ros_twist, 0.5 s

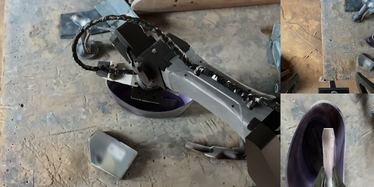R 363 -22 91, 28 7 -96, 93 -26 26, 14. L 278 330 298, 45 0 -89, 0 -100 0, 93. Camera 2 1 859, 40 -1 -92, -7 -100 -2

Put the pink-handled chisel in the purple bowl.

right_twist: {linear: {x: 0.000, y: 0.000, z: -0.039}, angular: {x: 0.01, y: 0.00, z: 0.01}}
right_gripper: {position: 0.000}
left_twist: {linear: {x: 0.000, y: 0.000, z: 0.000}, angular: {x: 0.00, y: 0.00, z: 0.00}}
left_gripper: {position: 0.093}
